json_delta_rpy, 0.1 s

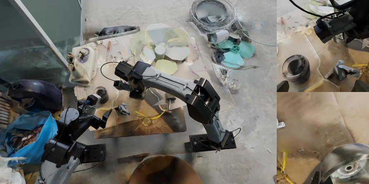R 257 23 64, 1 2 -100, 96 -29 0, 8. L 187 188 160, 68 -53 -52, -60 -80 2, 91. Camera -18 37 894, 32 -2 -95, -9 -100 -2

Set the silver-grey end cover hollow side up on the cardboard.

{"right": {"position": {"x": 0.1, "y": -0.1, "z": -0.7}, "rotation": {"roll": -0.1, "pitch": 0.2, "yaw": 0.0}, "grip": 0.00}, "left": {"rotation": {"roll": -0.1, "pitch": 0.0, "yaw": 0.1}, "grip": 1.00}}
